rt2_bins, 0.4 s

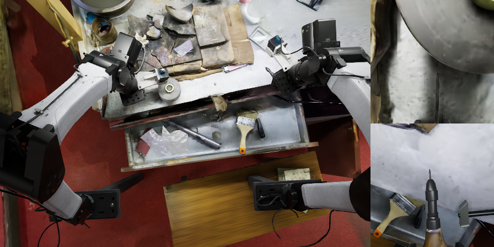R 341 -290 72, 16 10 -98, 48 -87 -1, 33. L 340 136 17, 2 -13 -99, -97 -25 2, 18. Camera 142 1 753, 12 -1 -99, -5 -100 0

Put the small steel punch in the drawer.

0 123 127 137 128 128 120 214 128 129 127 127 128 129 205
